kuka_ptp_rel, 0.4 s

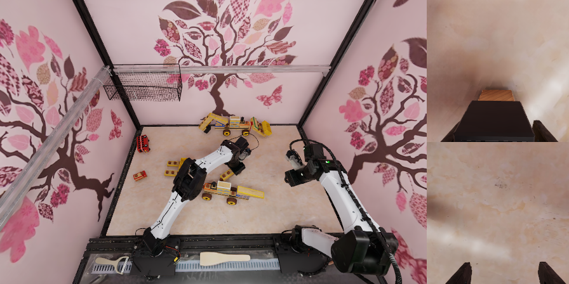R joints -5 67 58 -61 -5 -21, 247 -314 161, 34 5 -94, 28 -96 4, 58. L joints -44 139 119 -55 3 10, 377 -73 36, 16 -21 -96, -81 -58 0, 58. Camera -123 63 887, 63 -1 -77, -2 -100 0

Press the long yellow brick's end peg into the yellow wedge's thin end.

R: GRIP(59.6)
L: PTP_REL {A1 0.02, A2 0.21, A3 0.11, A4 0.07, A5 0.00, A6 0.01}
L: GRIP(59.2)
